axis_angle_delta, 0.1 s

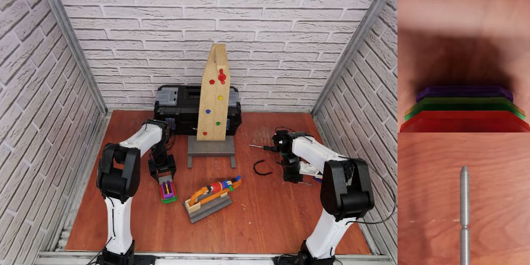R 305 -339 65, -11 -41 -90, -97 25 0, 11. L 311 197 55, -32 -10 -94, 28 -96 0, 54. Camera -116 65 887, 63 -1 -78, 1 -100 1

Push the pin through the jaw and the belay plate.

right position: 0.0 0.0 0.0; gripper: 0.2
left position: 0.0 0.0 -0.6; rotation: -0.43 0.85 -0.31 0.2; gripper: 4.3
